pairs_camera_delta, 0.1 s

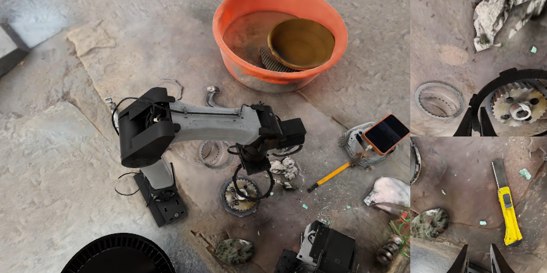R 203 309 600, 6 29 95, 87 45 -19, 27. L 127 78 746, 2 39 92, 28 88 -38, 11. Camera 793, 0 -43 -90

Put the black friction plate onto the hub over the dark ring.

R: position x=+6 y=+0 z=+3 rotation rx=-0.5 ry=+0.8 rz=-0.8 grip=+1 | L: position x=-32 y=+30 z=-12 rotation rx=+4.4 ry=-5.9 rz=-5.0 grip=-11
